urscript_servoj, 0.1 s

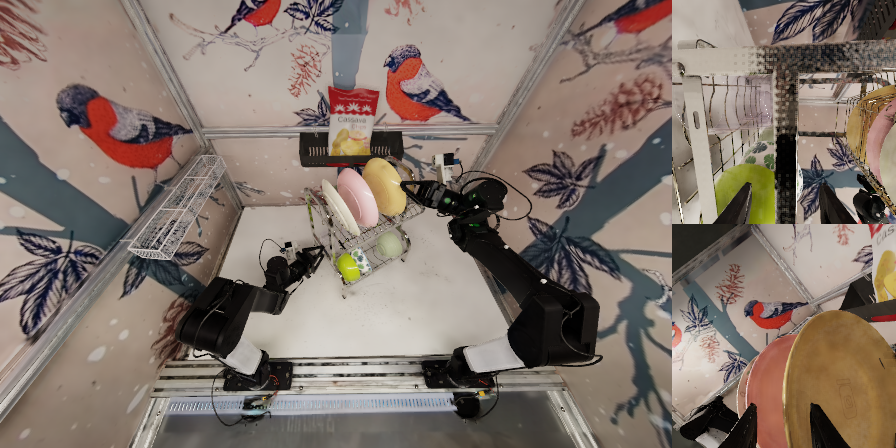R joints 4 89 72 41 -64 62, 394 -127 430, 34 92 18, 75 -15 -65, 35. L joints -15 95 23 67 31 -85, 358 120 147, 69 -72 -9, 4 -9 100, 45. Camera -48 62 797, 64 0 -77, -1 -100 -1
servoj([0.0708, 1.5522, 1.2548, 0.7194, -1.1153, 1.0847]) # right
rq_move(157) # right
servoj([-0.2636, 1.6600, 0.3995, 1.1724, 0.5459, -1.4893]) # left
rq_move(127) # left

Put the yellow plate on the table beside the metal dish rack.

servoj([0.0898, 1.5619, 1.2757, 0.6662, -1.0653, 1.0392]) # right
servoj([-0.2827, 1.6828, 0.4261, 1.1630, 0.4929, -1.5104]) # left
rq_move(129) # left
